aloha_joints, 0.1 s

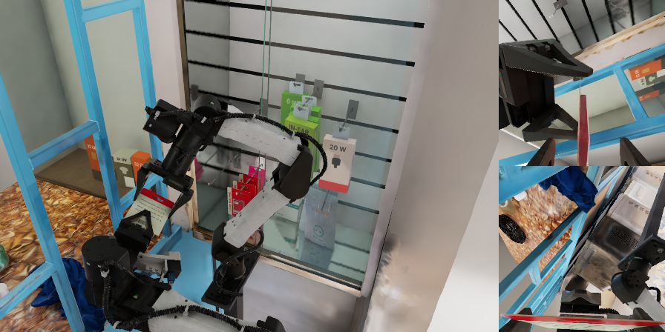R joints 24 51 78 -85 -20 98, 128 -47 308, 31 52 -79, -84 -24 -49, 79. L joints 1 17 20 3 77 110, 122 9 300, 24 -97 3, 44 8 -90, 53. Camera -343 515 847, 33 -78 -53, -92 -39 0
[0.020, 0.289, 0.358, 0.055, 1.345, 1.914, 0.57, 0.425, 0.889, 1.362, -1.480, -0.354, 1.712, 0.84]

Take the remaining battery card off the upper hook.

[0.020, 0.289, 0.358, 0.055, 1.345, 1.914, 0.57, 0.422, 0.892, 1.358, -1.480, -0.371, 1.703, 0.73]
